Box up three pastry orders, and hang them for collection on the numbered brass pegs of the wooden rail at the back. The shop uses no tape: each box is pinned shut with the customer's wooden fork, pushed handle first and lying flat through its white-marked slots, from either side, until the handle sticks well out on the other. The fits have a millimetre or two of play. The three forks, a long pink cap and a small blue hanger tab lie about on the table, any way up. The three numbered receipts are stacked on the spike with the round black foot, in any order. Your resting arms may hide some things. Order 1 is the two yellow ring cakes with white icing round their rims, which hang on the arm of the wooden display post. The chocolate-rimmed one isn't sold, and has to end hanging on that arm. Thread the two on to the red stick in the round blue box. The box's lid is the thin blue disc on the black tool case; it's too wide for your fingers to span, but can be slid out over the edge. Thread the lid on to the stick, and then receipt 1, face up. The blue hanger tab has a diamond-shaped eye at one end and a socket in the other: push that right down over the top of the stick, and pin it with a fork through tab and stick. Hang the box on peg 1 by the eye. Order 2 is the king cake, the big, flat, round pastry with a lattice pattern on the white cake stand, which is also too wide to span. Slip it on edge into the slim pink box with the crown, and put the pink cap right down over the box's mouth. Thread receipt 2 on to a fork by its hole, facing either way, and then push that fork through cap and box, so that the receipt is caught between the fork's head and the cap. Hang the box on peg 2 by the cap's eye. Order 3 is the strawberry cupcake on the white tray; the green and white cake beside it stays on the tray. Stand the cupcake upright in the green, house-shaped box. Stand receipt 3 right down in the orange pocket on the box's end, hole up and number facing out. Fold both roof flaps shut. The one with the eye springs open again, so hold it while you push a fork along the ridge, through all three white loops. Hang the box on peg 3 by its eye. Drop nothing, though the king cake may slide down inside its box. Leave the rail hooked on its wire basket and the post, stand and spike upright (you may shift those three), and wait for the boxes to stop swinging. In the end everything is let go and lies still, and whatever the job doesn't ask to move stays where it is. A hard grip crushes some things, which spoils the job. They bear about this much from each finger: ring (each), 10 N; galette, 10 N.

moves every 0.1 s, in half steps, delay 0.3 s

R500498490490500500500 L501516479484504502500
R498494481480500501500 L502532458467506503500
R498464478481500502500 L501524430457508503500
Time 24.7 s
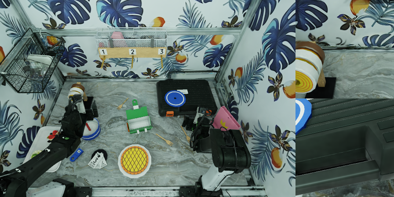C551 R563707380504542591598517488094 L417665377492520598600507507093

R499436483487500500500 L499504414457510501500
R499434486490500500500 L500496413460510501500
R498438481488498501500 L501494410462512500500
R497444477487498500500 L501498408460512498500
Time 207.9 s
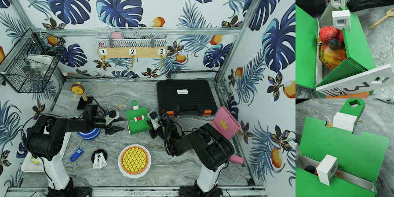C551 R496702370439533572576500565000 L461706367590541515516500401039

R507454451507458509500 L502422522499466506500
R500468452509448511500 L505438522498458507500
R502492455506442511500 L504472512492450509500
R502498455504436512500 L500492510487442510500
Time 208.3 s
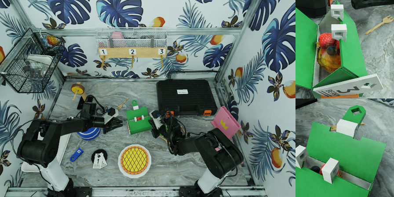C551 R499694368433530568571500571000 L461696366588543519523496403019

R502504458506434513500 L497500510487438510500
R502502460507432515500 L494496512490434510500
R500494464508432517500 L491494515493432511500
R503492465509434518500 L490494513493432511500
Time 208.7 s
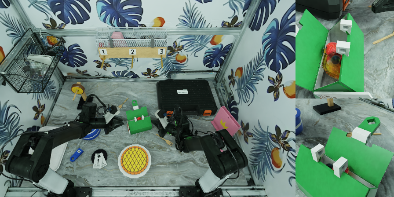C551 R502695365417526550553503585000 L463694363580550533543491410019

R504498463505436516500 L490486516495430509500
R507508461501440514500 L489480519495430509500
R508508465497450512500 L487484513493430508500
R508508468494460512500 L483488508492430509500
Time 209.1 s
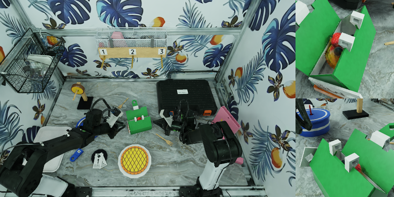C551 R504694365405517527527501596000 L465694360565557549566489425019

R505504478495472509500 L483488508493430511500
R503500490495482507500 L486484508495430509500
R500500490494490505500 L488478507496430508500
R500502487492492503500 L485482504495430509500
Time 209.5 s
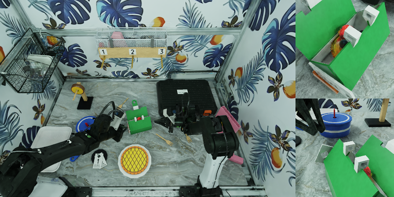C551 R506694365401513509508497600000 L466696356547565559583489446019

R499506483490494503500 L484490500494432512500
R499506483490494503500 L481496495493432513500
R499504486490496503500 L480498491491432515500
R499504486490496503500 L479498489492432516500
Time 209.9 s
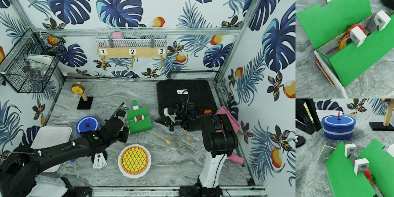C551 R506694366401512506505496600000 L469693354528570566595490470019

R500504487491496502500 L480496488492434516500
R500504490491498502500 L479496483494436518500
R499504493494498499500 L482498486494440518500
L487498487495444517500
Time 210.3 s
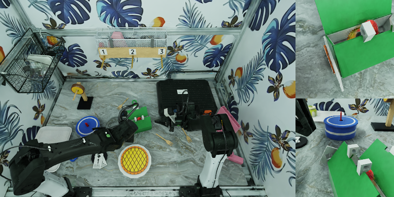C551 R506694365401511504504498600000 L471692351507576565600493497019

L496506501501460512500
L500510510506476511500
R500496503 L501512517509486508500
R501496504 L507506522511492507500
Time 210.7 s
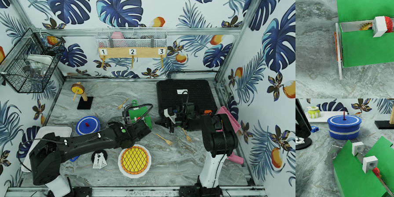C551 R506695364401511503503502600000 L473693349490580559598497521019

R501496504 L505504522511496507500
R500496503 L502506522511496507500
L499508521511496507500
L495514522510496510500
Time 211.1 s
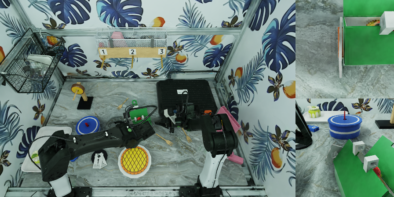C551 R506695364401511503503501600000 L474696349487580558597498525019

L489516519509496511500
L484516515507496512500
L483514514507496512500
L484512512507498512500
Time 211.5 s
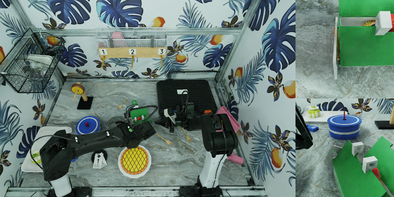C551 R506694364401511503503500600000 L475696350488580559597496525019

L486510514507498512500
L486508514507496512500
L487506516509496511500
L487506516507496512500
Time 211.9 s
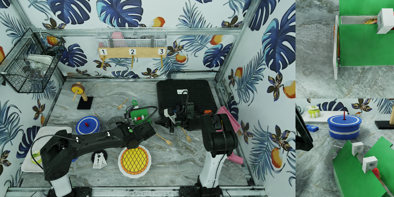C551 R506694364401511503503500600000 L475697349487580558597497525019

L490504513506498511500
L490500510506498508500
L495494507
L498494504
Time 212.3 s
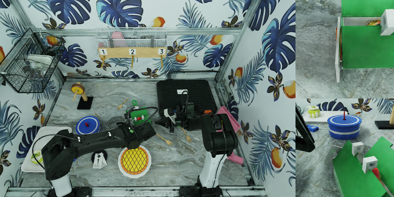C551 R506694364401511503503500600000 L474699350484579560597500526019

hold
hold
hold
hold
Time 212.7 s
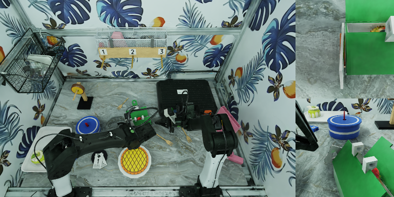C551 R506694364401511503503500600000 L473698351482577561596501527019

L507504505499502496500
L510508510
L507520515
L504530515
L501536514
L499540511
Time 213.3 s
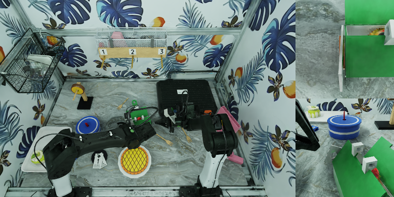C551 R506694364401511503503500600000 L473699353482577562596500527019

L496540508
L498538507
L500530503
L502528503
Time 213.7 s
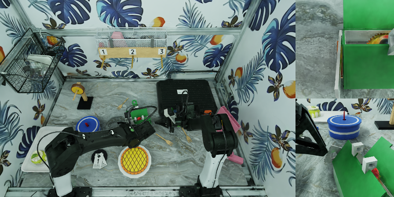C551 R506694364401511503503500600000 L472703356482576562596500527019

L501528502
L500530503
L499528498494502499500
L499526496494502499500
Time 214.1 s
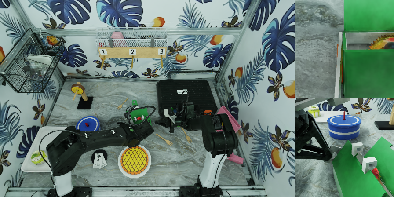C551 R506694364401511503503500600000 L472705357483576563596500527019

L497526492493502501500
L497522492493502501500
L497520492494502499500
L498518491494502499492
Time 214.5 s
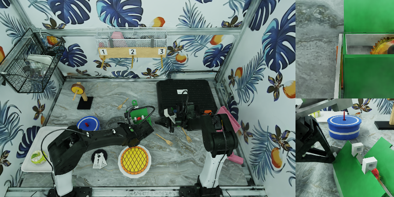C551 R506694364401511503503500600000 L472707358482576563596500528019

L498518491493502498492
L498516491493502498489
L498516491493502498491
L501512492494502499495
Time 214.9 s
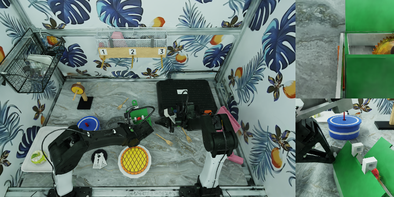C551 R506694364401511503503500600000 L471707358482576563596501528011

L501512492
L501512492
L501512492
L502510493
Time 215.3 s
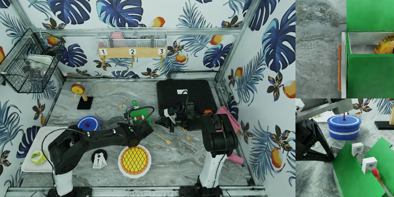C551 R506694364401511503503500600000 L471708358482576562596501527002

L501510494
L501510494
L501510494
L501510494
L499510493
L499510493
L499510493
L501510494
L501510494
L501510494
L499510493
L499510493
L499506493
L498504494
L499498496
L498492497
L497492492486504501498
L497492487476506499498
L497486490468504495498
L497482487464504493498
L497482487460502491498
L499482486460502491498
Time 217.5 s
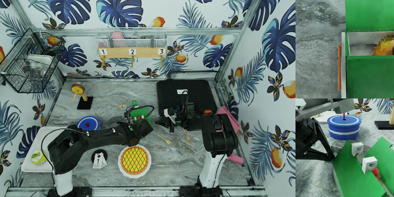C551 R506694364401511503503500600000 L471707359483579558596502526002

L499482483460504491498
L500484484461504493498
L500484487464504493498
L500484490465502494498
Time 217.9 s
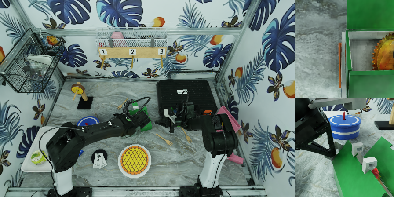C551 R506694364401511503503500600000 L471705359488590543596500526002

L501484492468502495498
L501484494471502495498
L500484500480500498498
L502484503489500499498
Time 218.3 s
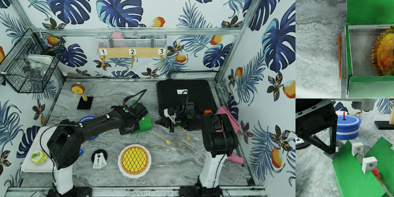C551 R506694364401511503503500600000 L471703359493596528597500526002

L504484505
L502486503
L502486503
L502486503
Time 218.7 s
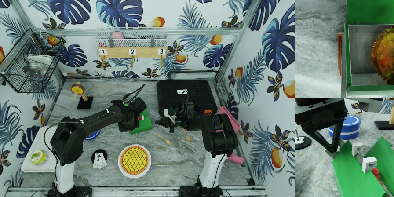C551 R506694364401511503503500600000 L471703359495598520596500527002

L502486503
L504486505
L502488506
L501492504
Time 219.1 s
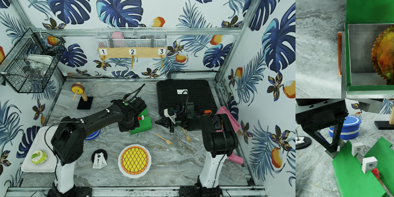C551 R506694364401511503503500600000 L471702359495598519596500526002

L501494504
L501496504
L501496504
L501498504
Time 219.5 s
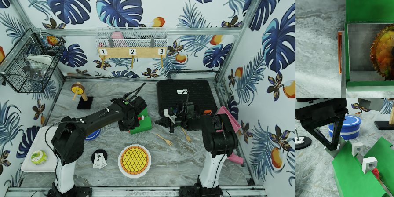C551 R506694364401511503503500600000 L471701359494598519596501526002

L501498504
L501498504
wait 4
L497498492492502499498
L494500482479504499498
L495498484471502495498
L495498484464502493498
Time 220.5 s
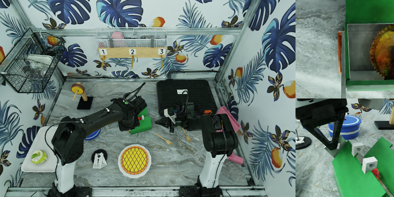C551 R506694364401511503503500600000 L471701359494598519597501526002

L496500482460502491498
L497498480457502491498
L496498475455502492498
L496498472454504490498
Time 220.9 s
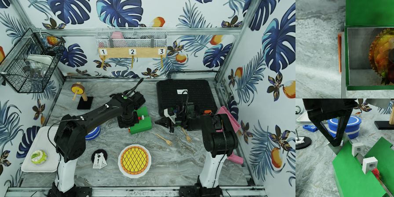C551 R506694364401511503503500600000 L470699362497600509596500526002

L497500474457504491498
L499500476460502491498
L499502473469502494498
L501504476478500495498
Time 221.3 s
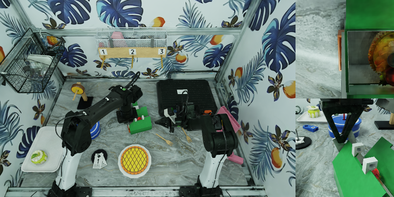C551 R506694364401511503503500600000 L470698364501600494596500526002

L502504480485500497498
L504504489488498497498
L502506493490498497498
L503506490490498497498
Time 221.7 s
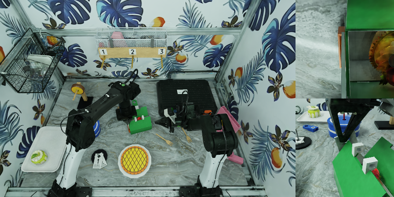C551 R506694364401511503503500600000 L470698364504599486597500526002

L503506488490500497498
L504506486490500497498
L504506486490500497498
L504506486490500497498
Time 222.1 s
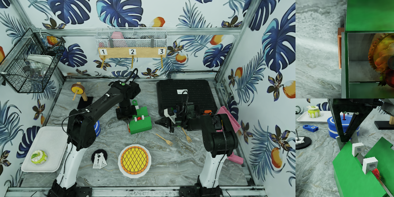C551 R506694364401511503503500600000 L470698365504599486596500526002

L504506486490498497498
L503506488492498496498
L503504488493500498498
L503502490
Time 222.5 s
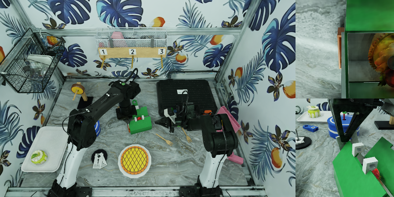C551 R506694364401511503503500600000 L470698365504599485596500526002

L501502492
L501504494
L499504496
L499504496
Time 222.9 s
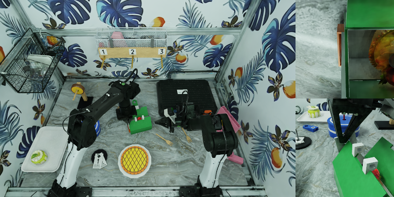C551 R506694364401511503503500600000 L470698364505598482596500527002

L499504496
hold
hold
L498498504
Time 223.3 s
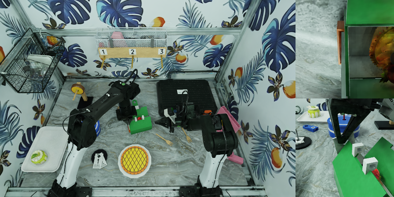C551 R506694364401511503503500600000 L470698363505598481596500527002

L498498504
L498498504
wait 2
L501500504
L504502505504500499498
L504506505
L502510503
L500508503502498499498
L498504501
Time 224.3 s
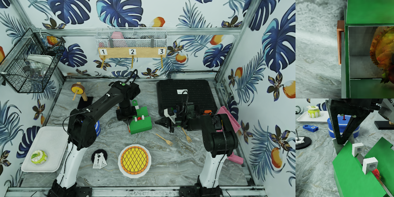C551 R506694364401511503503500600000 L470699363505598481596500527002

hold
hold
hold
hold
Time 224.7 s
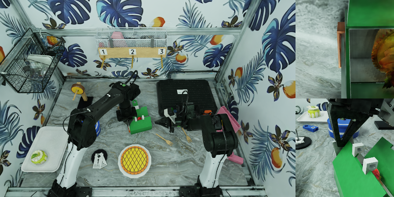C551 R506694364401511503503500600000 L470700363505598481596500527002

hold
hold
hold
hold
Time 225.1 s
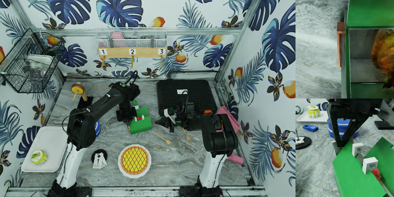C551 R506694364401511503503500600000 L470700363506598481596499527002

L500500500498500501514
L500500500498500501512
L501500502500500500509
hold
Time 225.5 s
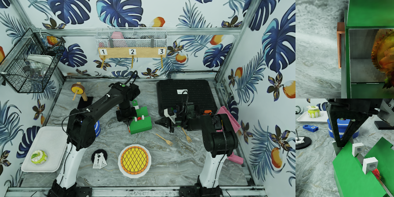C551 R506694364401511503503500600000 L470700363506598481596499527004

hold
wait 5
L503498508508498501500
L507498512517498502500
L507496509527496505500
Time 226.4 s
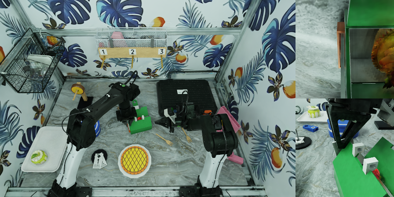C551 R506694364401511503503500600000 L470700363506598481596499527013

L507494502535498508500
L505482503543498507500
L505470506551496506500
L507464502549496504500
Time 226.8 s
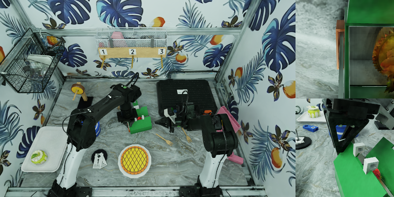C551 R506694364401511503503500600000 L471703361503599485596502527013

L506464498549496504500
L505468503537496501500
L500472503530498502500
L498474504526498500500
